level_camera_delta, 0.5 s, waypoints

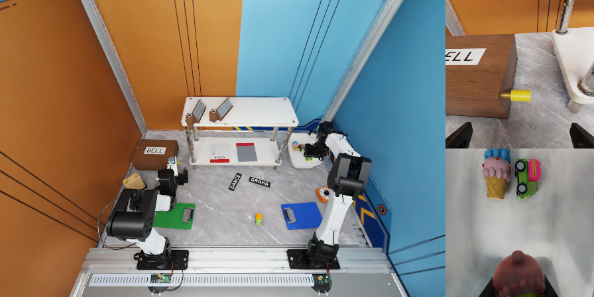R 487 791 636, 1 94 33, 100 1 -5, 36. L -234 782 531, -8 37 93, 99 9 5, 96. Camera 863, 1 76 65, 100 -1 0

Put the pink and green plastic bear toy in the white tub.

R506522515505503498464 L500500500
